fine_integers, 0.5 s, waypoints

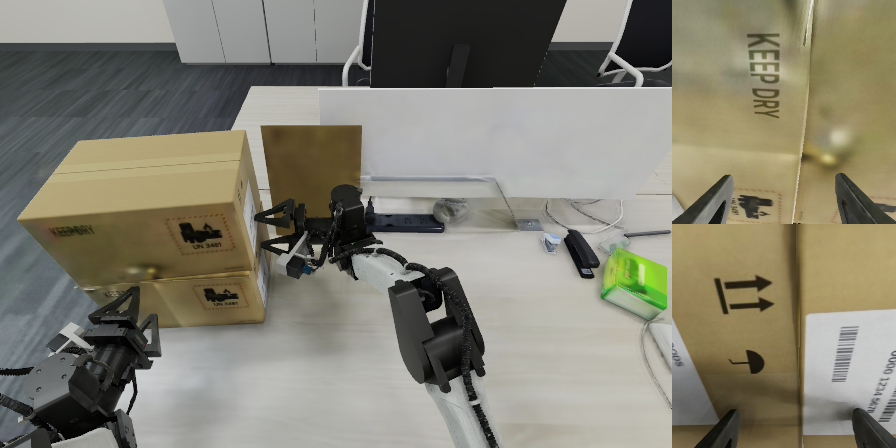R 508 169 162, -4 100 0, 3 0 100, 75. L 330 352 154, 100 3 -7, 7 4 100, 74. Camera 4 -4 693, 71 3 -71, 3 -100 -1
50790,16932,16194,128,-21920,-21867,7504,32997,35186,15417,12175,13009,11666,7413

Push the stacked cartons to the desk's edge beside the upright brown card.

50747,17066,16151,192,-22077,-21892,7515,32912,35098,16466,12138,12572,12096,7499
